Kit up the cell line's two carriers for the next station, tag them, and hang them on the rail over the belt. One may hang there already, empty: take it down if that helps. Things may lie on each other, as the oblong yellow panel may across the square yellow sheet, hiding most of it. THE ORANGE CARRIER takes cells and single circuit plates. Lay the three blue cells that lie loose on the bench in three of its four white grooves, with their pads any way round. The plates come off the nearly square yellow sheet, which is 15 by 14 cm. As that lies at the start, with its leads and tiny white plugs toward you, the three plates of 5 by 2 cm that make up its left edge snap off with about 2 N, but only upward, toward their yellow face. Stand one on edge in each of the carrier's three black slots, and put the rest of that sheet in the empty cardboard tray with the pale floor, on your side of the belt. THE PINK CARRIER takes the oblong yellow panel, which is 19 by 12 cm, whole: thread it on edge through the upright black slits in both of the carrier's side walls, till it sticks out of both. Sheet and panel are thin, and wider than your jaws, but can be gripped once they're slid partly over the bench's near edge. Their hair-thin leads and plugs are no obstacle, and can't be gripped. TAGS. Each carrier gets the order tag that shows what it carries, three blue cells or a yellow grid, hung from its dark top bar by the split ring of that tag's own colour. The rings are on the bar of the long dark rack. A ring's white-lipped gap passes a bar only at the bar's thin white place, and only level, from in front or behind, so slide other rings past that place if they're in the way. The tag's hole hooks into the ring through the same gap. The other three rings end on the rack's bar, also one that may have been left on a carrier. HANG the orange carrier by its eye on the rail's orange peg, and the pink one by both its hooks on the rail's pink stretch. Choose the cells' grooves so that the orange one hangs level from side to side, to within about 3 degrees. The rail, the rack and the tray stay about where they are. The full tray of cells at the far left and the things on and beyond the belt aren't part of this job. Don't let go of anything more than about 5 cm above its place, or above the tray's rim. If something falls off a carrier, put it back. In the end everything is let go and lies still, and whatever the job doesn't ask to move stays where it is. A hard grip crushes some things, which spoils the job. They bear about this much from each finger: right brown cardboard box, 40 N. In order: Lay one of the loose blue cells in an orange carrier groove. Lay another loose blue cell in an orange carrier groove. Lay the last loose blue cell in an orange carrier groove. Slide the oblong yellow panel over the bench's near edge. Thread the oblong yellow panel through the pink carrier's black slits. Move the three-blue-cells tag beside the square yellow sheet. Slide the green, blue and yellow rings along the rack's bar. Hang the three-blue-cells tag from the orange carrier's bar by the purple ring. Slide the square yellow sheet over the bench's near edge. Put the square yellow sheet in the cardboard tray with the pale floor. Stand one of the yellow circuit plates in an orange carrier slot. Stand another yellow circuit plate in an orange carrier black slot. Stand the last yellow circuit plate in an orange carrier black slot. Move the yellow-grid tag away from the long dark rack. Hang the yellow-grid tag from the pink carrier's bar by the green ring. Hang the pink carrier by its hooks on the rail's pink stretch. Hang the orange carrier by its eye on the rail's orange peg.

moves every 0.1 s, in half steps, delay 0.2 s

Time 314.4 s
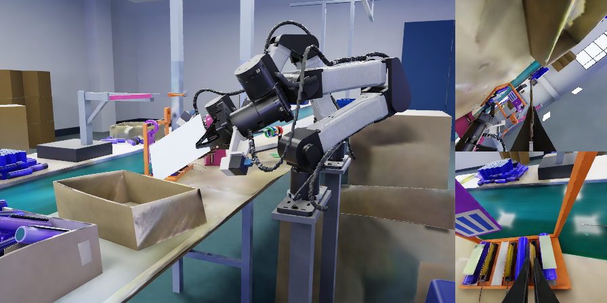C510 R465558530414549512520512597008 L485535451415548523449438441001

R496444500499500506500
R498456502500502504500
R503472506500504500500
R522470502
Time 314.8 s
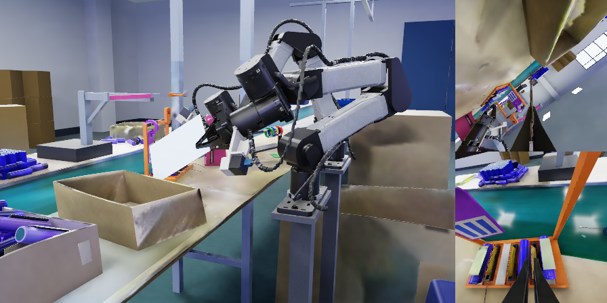C510 R465553530413549512520512597008 L485535451415548523449438441001

R540460499
R546448494498500504500
R549450490
R536472493
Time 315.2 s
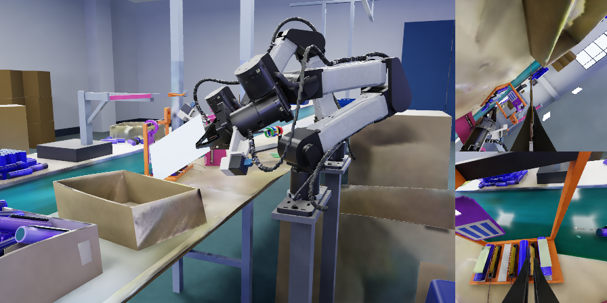C510 R467549530413548513521512597008 L485535451415548523449438441001

R526490498
R520502502
R518504502
R516500501
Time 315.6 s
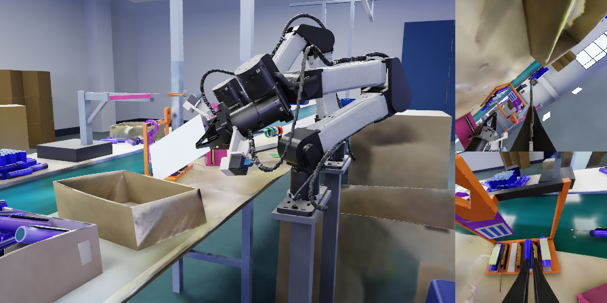C510 R470545529412547512520513597008 L485535451415548523449438441001

R516500501
R514496499
R508494499
R502496500
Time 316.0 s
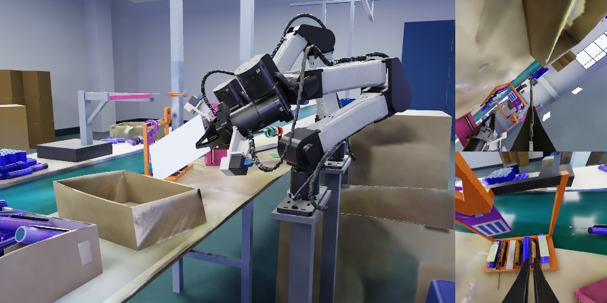C510 R471546529413548513521512597008 L485535451415548523449438441001

hold
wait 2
L504474520490526505499
L508446541483554512499
L495404535473568516499
